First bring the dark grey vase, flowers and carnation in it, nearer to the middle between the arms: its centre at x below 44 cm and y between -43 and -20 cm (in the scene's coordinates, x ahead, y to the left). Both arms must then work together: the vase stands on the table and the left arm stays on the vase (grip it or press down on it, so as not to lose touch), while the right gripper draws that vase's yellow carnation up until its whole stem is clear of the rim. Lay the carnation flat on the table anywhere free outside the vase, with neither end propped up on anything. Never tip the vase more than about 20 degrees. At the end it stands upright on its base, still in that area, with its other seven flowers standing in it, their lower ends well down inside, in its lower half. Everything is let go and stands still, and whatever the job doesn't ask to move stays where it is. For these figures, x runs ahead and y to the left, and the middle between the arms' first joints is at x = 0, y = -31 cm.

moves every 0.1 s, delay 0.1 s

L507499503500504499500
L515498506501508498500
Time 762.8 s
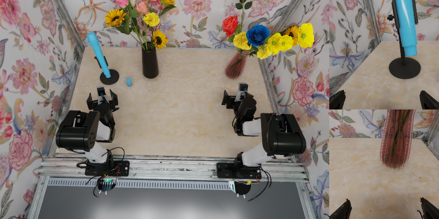C562 R590704382506529595600496495094 L418698377463510592592519535094

L527495510501514497500
L539492515502520495500
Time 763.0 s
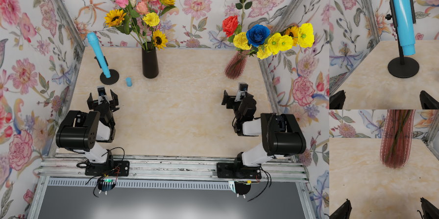C562 R590704382506529595600496495094 L420698377466511593593519532094

L546489518503524494500
L549487521503526493500
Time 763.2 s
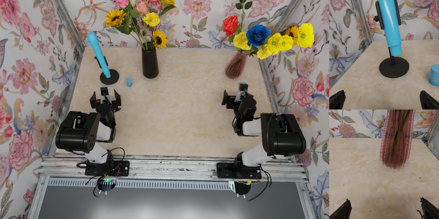C562 R590704382506529595600496495094 L425698379474511596596518523094

L550487521503527492500
L552487520503527492500
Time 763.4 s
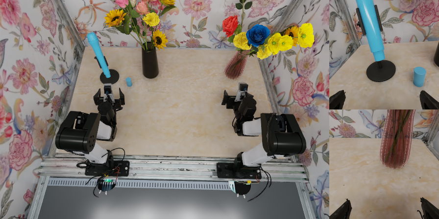C562 R590704382506529595600496495094 L431697381486511598598515512094

L553487519503527492500
L553489519502528492500
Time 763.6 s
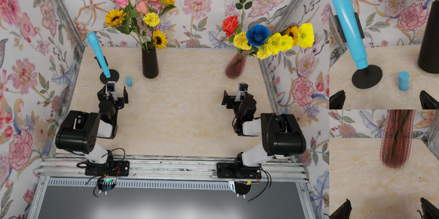C562 R590704382506529595600496495094 L438695384499509600599511500094

L553493526502528492500
L554493532503528492500
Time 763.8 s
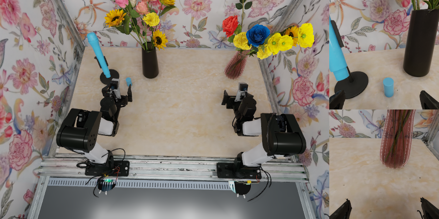C562 R590704382506529595600496495094 L446693387512508599599508488094

L553493540506525493500
L549489545509523493500
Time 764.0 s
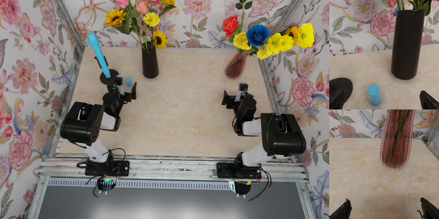C562 R590704382506529595600496495094 L453694393524508597597504476094

L537486539510517494500
L527486531509513495500
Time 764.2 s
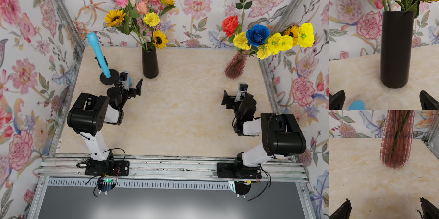C562 R590704382506529595600496495094 L460695401533505594594502466094

L518486515507508496500
L512489507505506497500
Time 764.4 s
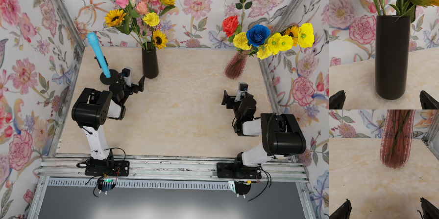C562 R590704382506529595600496495094 L463694405538502592592502462094

L509491502504504498500
L507493502503503498500
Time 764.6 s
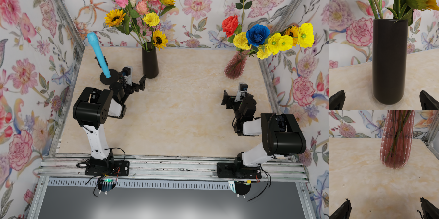C562 R590704382506529595600496495094 L464693406540500592592501460094

L506493502503502499500
L506494502503502499500
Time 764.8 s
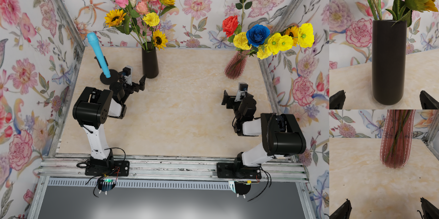C562 R590704382506529595600496495094 L464693406540500592592501460094

L505494502503502499500
L505494502503502499500
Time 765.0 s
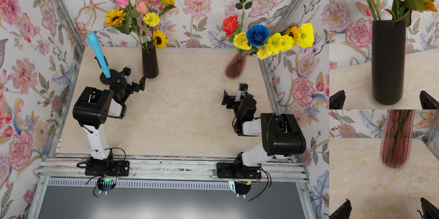C562 R590704382506529595600496495094 L464693406540500592592501460094

L505495502503502499500
L505495502502502499500
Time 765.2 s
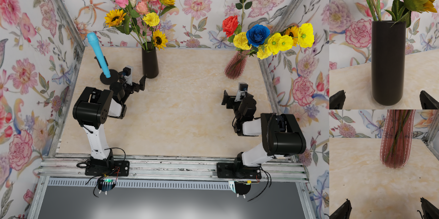C562 R590704382506529595600496495094 L464692406540499592592501460094

L504495502502502499500
L505495502502502499500
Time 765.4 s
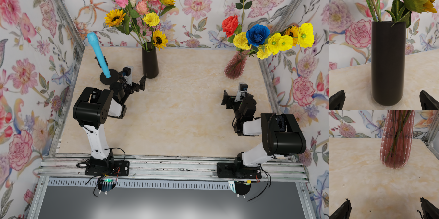C562 R590704382506529595600496495094 L464692406540499592592502460094

L505496502502502499500
L505495502502502499500
L505496502502502499500
L504495502502502499500
L505495502502502499500
L505495502502502499500
L505495502502502499500
L505495502502502499500
L504495502502502499500
L504496502502502499500
L503497502
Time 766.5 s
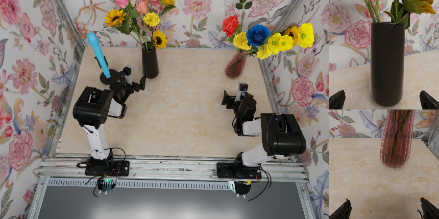C562 R590704382506529595600496495094 L465692406541499591591502459094

L503498501
L502498501
